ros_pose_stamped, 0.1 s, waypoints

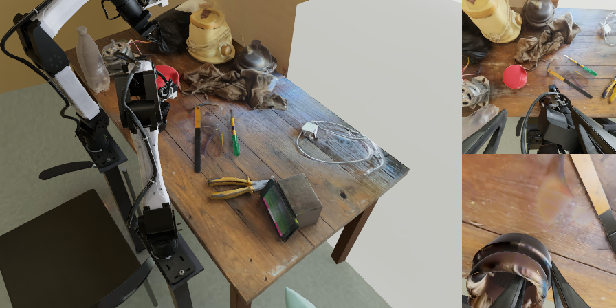R 214 193 42, 18 6 -98, 37 -93 0, 31. L 277 279 314, 47 0 -88, 2 -100 1, 92. Camera -117 -688 891, 39 54 -75, 81 -59 0
right_pose: {position: {x: 0.2136, y: 0.1926, z: 0.0421}, orientation: {x: -0.978, y: -0.186, z: -0.093, w: 0.015}}
right_gripper: {position: 0.0315}
left_pose: {position: {x: 0.2768, y: 0.2785, z: 0.3144}, orientation: {x: 0.971, y: 0.010, z: 0.240, w: 0.004}}
left_gripper: {position: 0.0918}

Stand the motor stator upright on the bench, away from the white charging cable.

right_pose: {position: {x: 0.2133, y: 0.1907, z: 0.0384}, orientation: {x: -0.979, y: -0.182, z: -0.091, w: 0.009}}
right_gripper: {position: 0.0592}
left_pose: {position: {x: 0.2769, y: 0.2785, z: 0.3145}, orientation: {x: 0.971, y: 0.010, z: 0.240, w: 0.003}}
